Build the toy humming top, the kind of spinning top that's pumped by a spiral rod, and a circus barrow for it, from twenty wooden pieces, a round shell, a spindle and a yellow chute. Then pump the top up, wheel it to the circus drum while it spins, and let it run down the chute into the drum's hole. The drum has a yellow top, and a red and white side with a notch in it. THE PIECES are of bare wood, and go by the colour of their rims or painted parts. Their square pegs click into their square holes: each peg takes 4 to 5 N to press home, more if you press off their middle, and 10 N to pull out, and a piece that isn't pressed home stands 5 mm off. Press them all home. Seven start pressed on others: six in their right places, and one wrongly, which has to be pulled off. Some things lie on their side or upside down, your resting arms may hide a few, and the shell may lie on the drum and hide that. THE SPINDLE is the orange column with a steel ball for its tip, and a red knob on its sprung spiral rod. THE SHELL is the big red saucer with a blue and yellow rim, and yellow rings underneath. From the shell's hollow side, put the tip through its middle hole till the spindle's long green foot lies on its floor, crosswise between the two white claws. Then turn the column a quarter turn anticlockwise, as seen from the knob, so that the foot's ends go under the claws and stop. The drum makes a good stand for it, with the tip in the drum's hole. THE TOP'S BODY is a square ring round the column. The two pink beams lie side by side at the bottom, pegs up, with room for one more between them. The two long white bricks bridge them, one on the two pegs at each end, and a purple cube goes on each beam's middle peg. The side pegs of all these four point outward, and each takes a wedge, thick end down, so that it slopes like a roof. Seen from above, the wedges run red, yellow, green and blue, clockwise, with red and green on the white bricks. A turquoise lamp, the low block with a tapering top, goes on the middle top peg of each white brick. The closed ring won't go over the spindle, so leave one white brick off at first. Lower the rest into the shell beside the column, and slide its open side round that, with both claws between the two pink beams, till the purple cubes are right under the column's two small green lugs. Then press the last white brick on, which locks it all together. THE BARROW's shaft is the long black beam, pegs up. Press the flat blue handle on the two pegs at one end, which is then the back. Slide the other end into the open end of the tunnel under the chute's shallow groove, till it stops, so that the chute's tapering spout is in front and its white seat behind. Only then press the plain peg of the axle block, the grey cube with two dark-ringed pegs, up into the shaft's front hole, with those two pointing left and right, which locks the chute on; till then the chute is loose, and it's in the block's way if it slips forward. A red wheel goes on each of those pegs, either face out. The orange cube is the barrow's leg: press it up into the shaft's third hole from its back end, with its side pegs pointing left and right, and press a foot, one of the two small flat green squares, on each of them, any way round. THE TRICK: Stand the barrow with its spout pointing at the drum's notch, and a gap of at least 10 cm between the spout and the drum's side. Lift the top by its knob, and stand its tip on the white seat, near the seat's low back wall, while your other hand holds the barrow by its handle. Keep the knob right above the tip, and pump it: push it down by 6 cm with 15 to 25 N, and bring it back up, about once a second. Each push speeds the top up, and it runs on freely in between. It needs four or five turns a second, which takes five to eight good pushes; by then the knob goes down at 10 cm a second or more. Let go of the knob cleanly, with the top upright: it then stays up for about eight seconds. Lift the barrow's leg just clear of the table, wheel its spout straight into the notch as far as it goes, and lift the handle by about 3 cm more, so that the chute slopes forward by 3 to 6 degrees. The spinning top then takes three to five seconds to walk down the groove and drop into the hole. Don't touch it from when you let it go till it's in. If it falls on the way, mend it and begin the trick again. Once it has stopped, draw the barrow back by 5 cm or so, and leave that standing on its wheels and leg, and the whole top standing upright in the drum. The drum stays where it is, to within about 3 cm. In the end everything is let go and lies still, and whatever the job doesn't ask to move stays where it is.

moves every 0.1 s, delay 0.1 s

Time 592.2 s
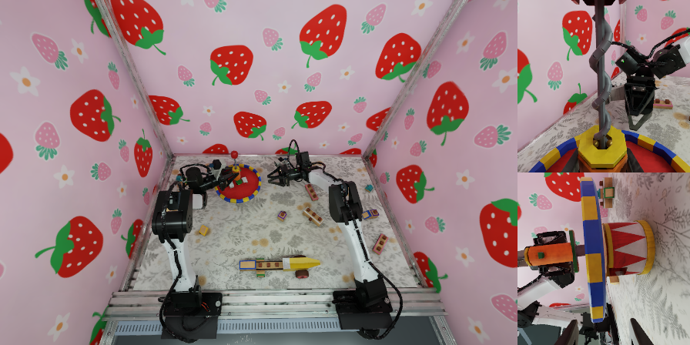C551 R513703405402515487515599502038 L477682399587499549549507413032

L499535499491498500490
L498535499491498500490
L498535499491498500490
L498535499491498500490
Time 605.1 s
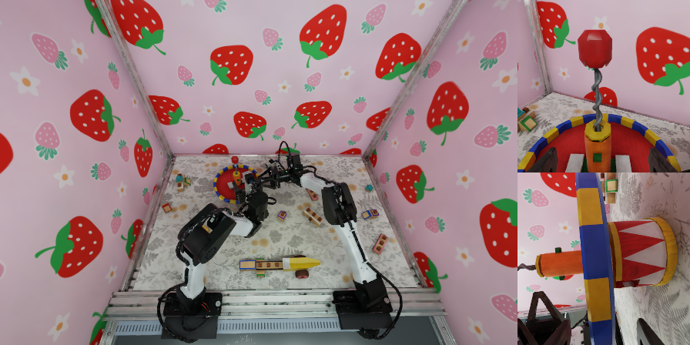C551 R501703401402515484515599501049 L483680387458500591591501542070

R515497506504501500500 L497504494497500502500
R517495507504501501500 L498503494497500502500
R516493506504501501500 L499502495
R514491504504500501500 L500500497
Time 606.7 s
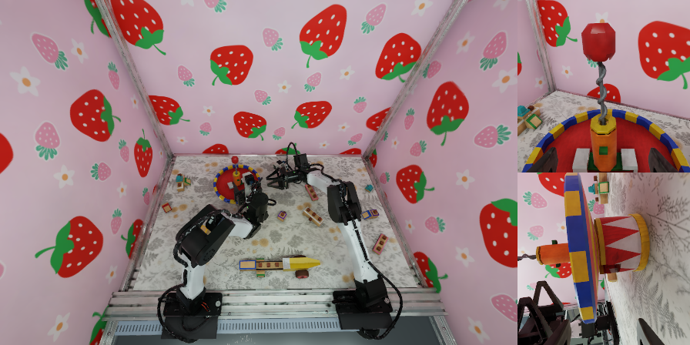C551 R511706402402516485516599499049 L482681386458502591591504542070

R501484504505500501500
R501485503505500501500
R500488502504500501500
R500492500
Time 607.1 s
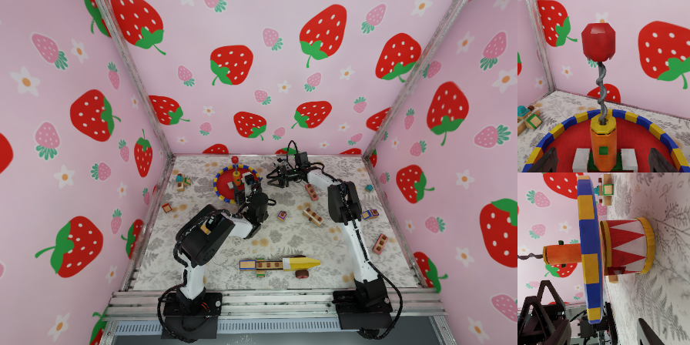C551 R512704404402515486515599503049 L482681386458502591591504542070

R500496499
hold
hold
hold
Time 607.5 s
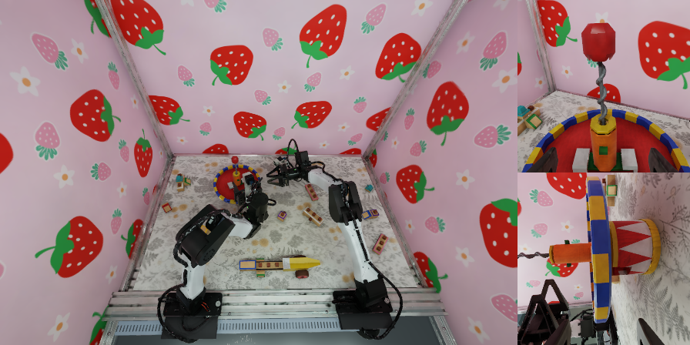C551 R512702404402515486514599505049 L482681386458502591591504542070

hold
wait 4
R508499503498502498500
R517496507497505495500
R529497513495510491500
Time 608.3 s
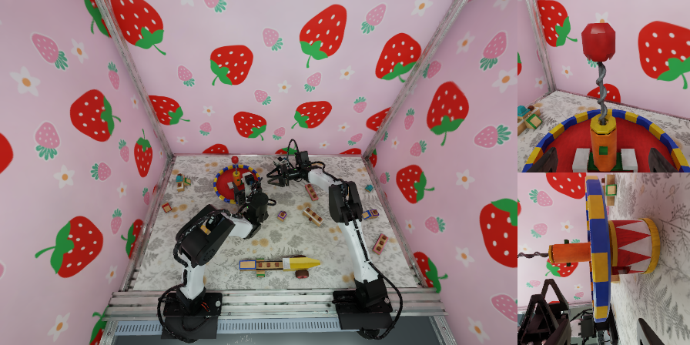C551 R512702403402515486515599503049 L482681386458502591591504542070

R537497518494515486500
R541501520493518483500
R541506518492519481500
R540515513489519480500
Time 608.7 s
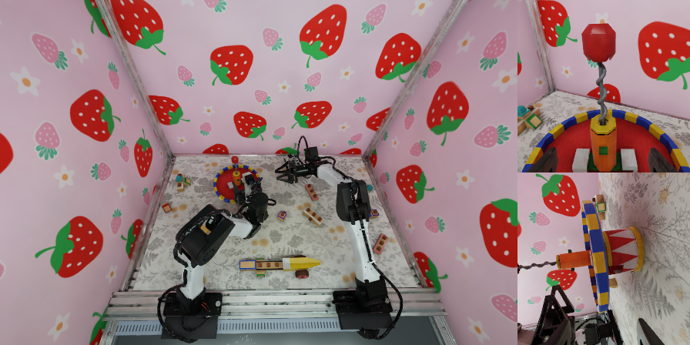C551 R525698409403526500526597495049 L482681386458502591591504542070

R540523509487520479500
R542527506486520478500
R544525505485521478500
R547523505486521479500
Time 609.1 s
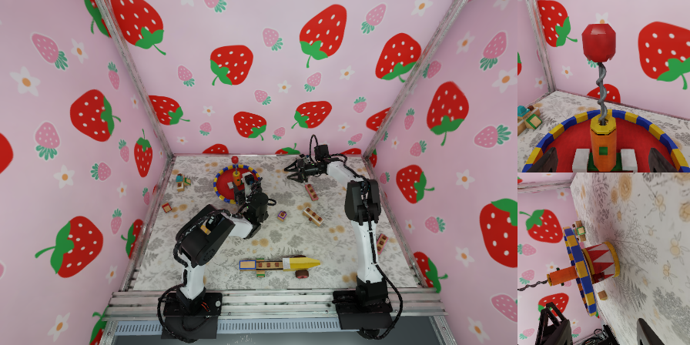C551 R536701411409541511538591482049 L482681386458502591591504542070

R549521502486521479500
R550522499486521479500
R551522497486521479500
R536519497489515484500
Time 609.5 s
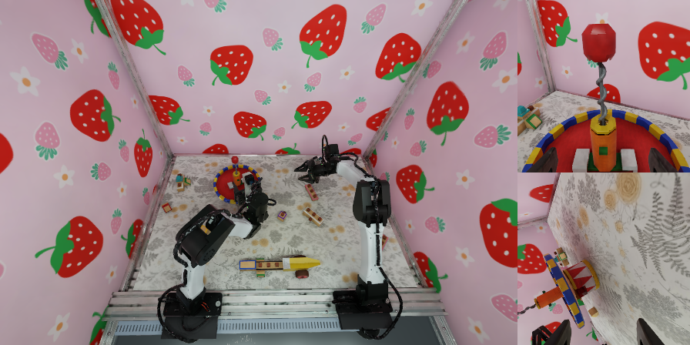C551 R552704411423559523549579463049 L482681386458502591591504542070

R537519495489515484500
R540520492488516484500
R534518491489514486500
R539516491489516485500
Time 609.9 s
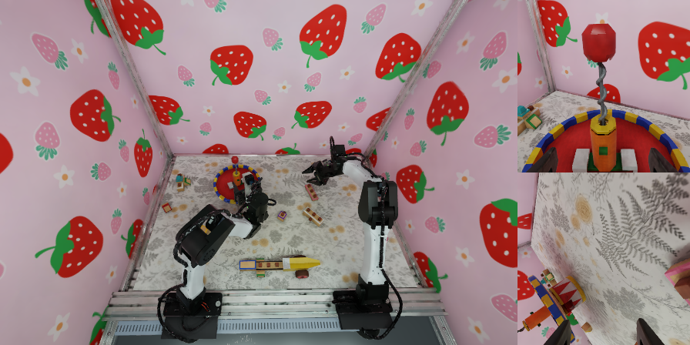C551 R562707409434570527553569451049 L482681386458502591591504542070

R542515489489517484500
R535515489490514486500
R540515487490515485500
R543515485489516484500
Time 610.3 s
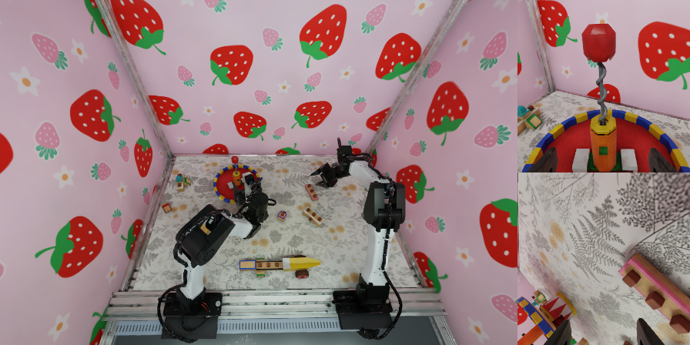C551 R571707407446578530554560440049 L482681386458502591591504542070

R538515485489515486500
R541514483489516485500
R543514480489516484500
R538514480489514486500
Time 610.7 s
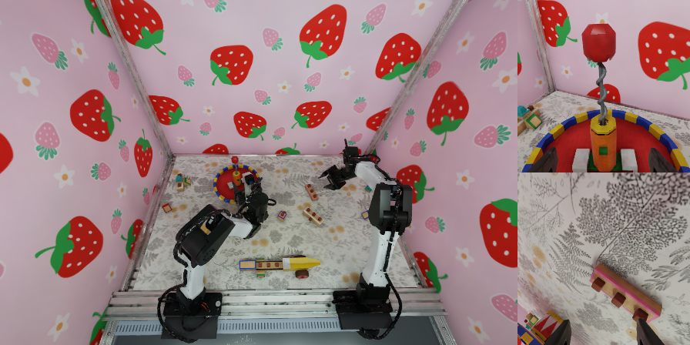C551 R580709403457585530552551431049 L482681386458502591591504542070

R541512479489515485500
R544512477489516484500
R540512476489515485500
R542511474489516485500
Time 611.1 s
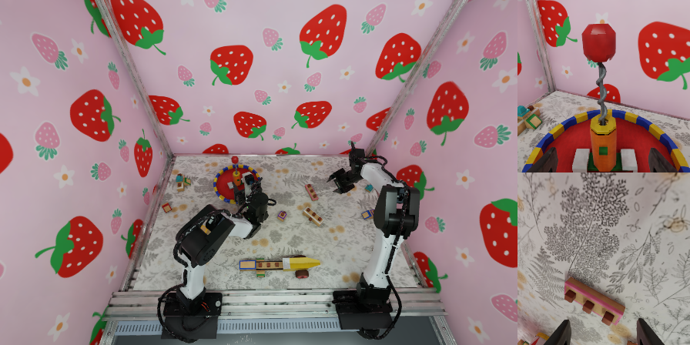C551 R591710398471591529548540422049 L482681386458502591591504542070

R543511472489516484500
R540511472489515485500
R541510470489515484500
R543509468488516483500
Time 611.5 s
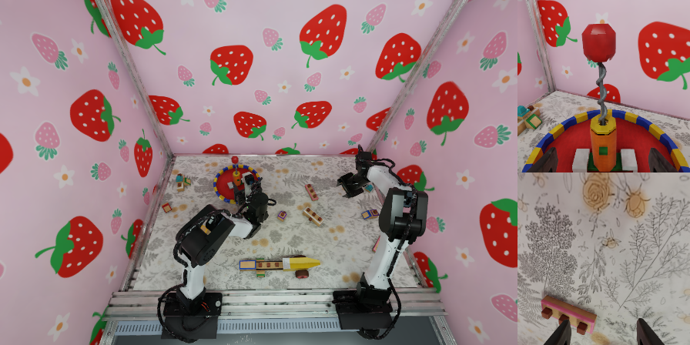C551 R602710391486596525541529414049 L482681386458502591591504542070

R540510469489515484500
R541509466488515483500
R542509464488515483500
R540508465488514483500
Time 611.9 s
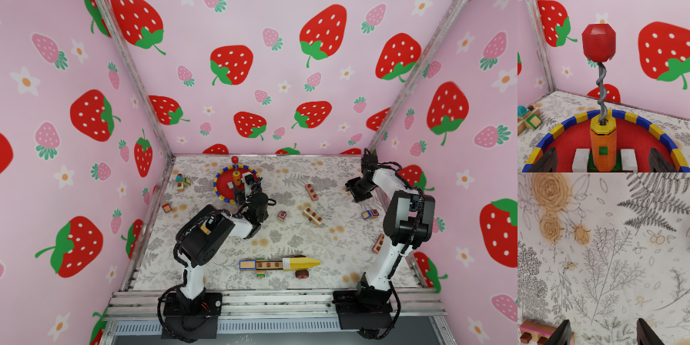C551 R612711383500598519533518408049 L482681386458502591591504542070

R538508466489514484500
R533508469490512485500
R529508472490511487500
R526507476491510488500
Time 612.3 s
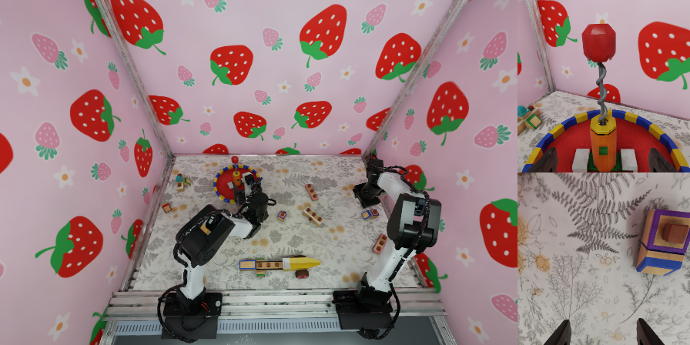C551 R620711375511598513526510404049 L482681386458502591591504542070

R523507479492509489500
R518507482492507491500
R516507484493506492500
R516508486493505492500
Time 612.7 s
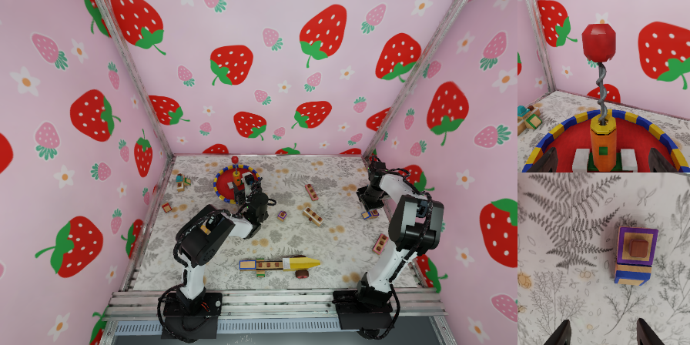C551 R623712372516598510522507403049 L482681386458502591591504542070

R516510485493505492500
R516510486493505492500
R516510486494505492500
R515509488495505493500
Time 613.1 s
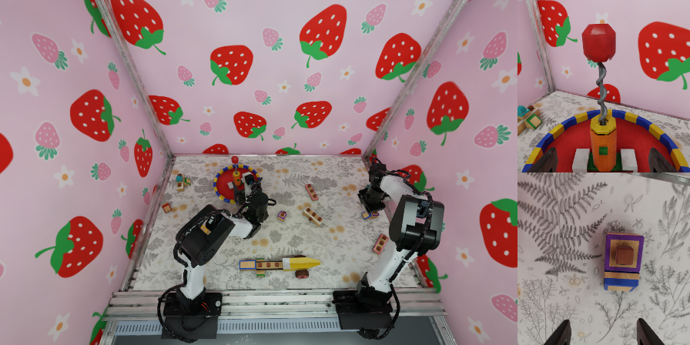C551 R625713370518598508521504402049 L482681386458502591591504542070

R513507490495505493500
R512505492496504494500
R511504494496504494500
R510504493496503494500
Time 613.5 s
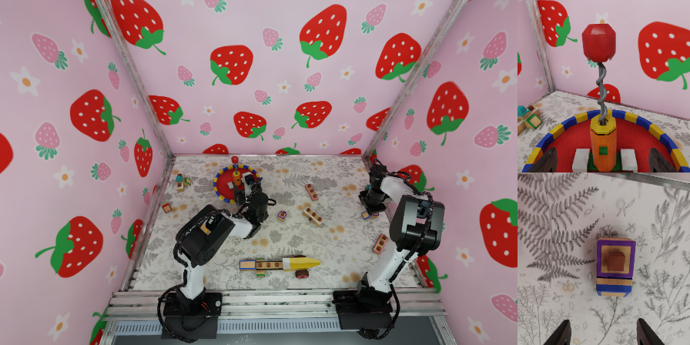C551 R626714369520598507519503402049 L482681386458502591591504542070

R510504493495503494500
R508505493496503495500
R506505494496502497500
R503505495496502498500
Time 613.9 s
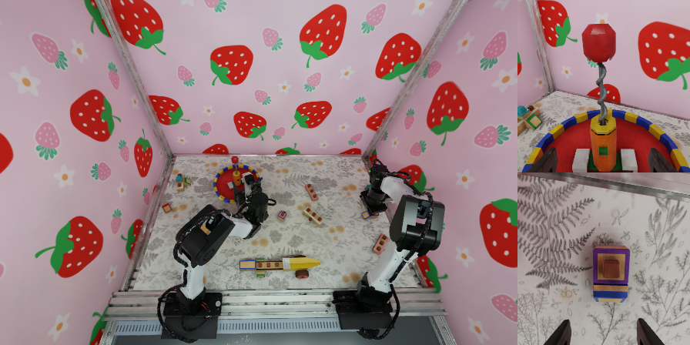C551 R628714368524597506517502402049 L482681386458502591591504542070

R501505496497501500500
R500505497
R499506499
R499505499
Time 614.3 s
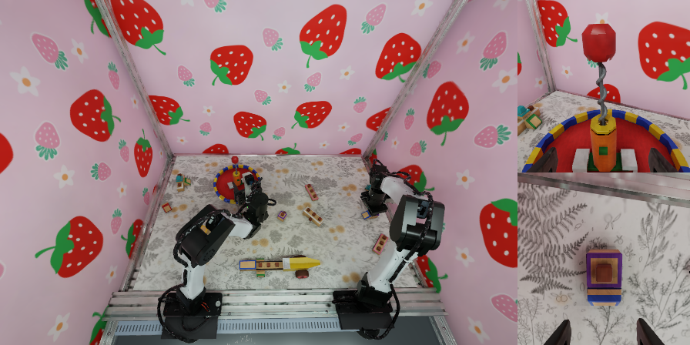C551 R629714367525597504516500401049 L482681386458502591591504542070

R499503500
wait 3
R502508502
R505514503499500501500
R505515503
